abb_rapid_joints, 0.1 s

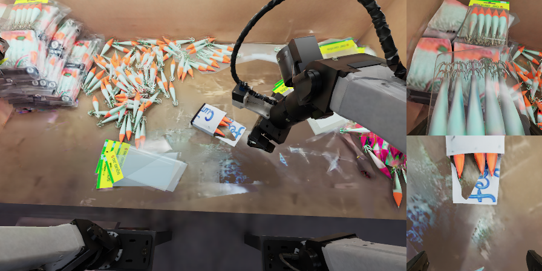R joints 14 88 60 -50 -13 -46, 286 -125 94, 14 26 -95, 87 -49 -1, 93. L joints 40 91 80 -30 17 14, 380 482 254, 75 23 -62, 31 -95 2, 78. Camera 56 -1 549, 42 4 -91, 4 -100 -2
T_ROB_R: MoveAbsJ [13.6,88.4,59.5,-49.7,-12.9,-46.0], vmax, fine, tool0;
T_ROB_R: g_MoveTo 92.7;
T_ROB_L: MoveAbsJ [40.1,90.8,80.3,-30.4,17.4,13.6], vmax, fine, tool0;
T_ROB_L: g_MoveTo 77.8;

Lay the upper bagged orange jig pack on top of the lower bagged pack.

T_ROB_R: g_MoveTo 93.2;
T_ROB_L: MoveAbsJ [39.6,93.2,84.5,-30.1,21.1,15.4], vmax, fine, tool0;
T_ROB_L: g_MoveTo 72.3;
